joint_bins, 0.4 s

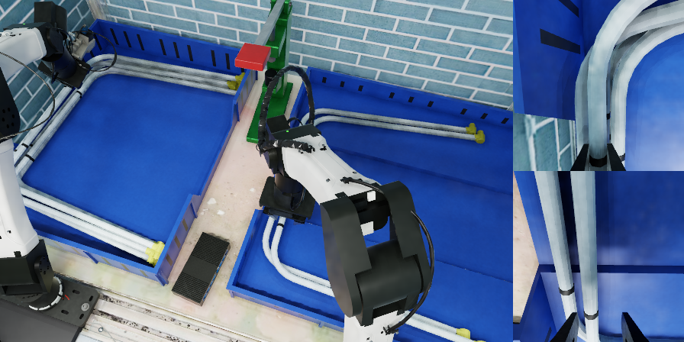R joints 35 109 78 -60 0 35, 281 -108 57, -4 -1 -100, 0 -100 1, 36. L joints 21 129 104 -39 -10 27, 494 518 70, 34 31 -89, -2 -94 -34, 13. Camera -63 -160 800, 50 17 -85, 29 -96 -1

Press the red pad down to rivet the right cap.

128 128 128 128 128 128 97 128 128 128 128 128 128 0
